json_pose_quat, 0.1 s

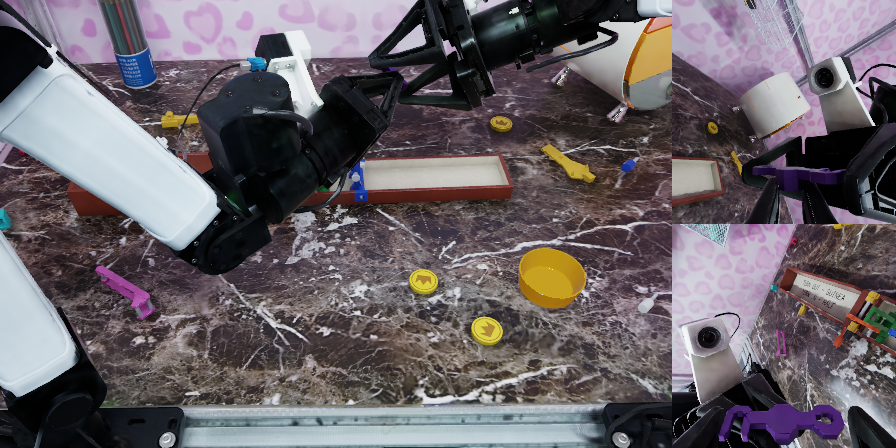R 297 -13 227, 7 90 -43, 42 -42 -80, 78. L 285 -3 222, 76 -64 9, -39 -34 86, 17. Camera -219 45 540, 70 1 -72, 0 -100 -2
{"right": {"position": [0.297, -0.013, 0.227], "rotation": [0.512, -0.831, -0.164, -0.142], "gripper": 0.078}, "left": {"position": [0.285, -0.003, 0.222], "rotation": [0.564, 0.663, 0.116, 0.478], "gripper": 0.017}}

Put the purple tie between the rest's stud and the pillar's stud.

{"right": {"position": [0.296, -0.026, 0.235], "rotation": [0.517, -0.827, -0.168, -0.143]}, "left": {"gripper": 0.011}}
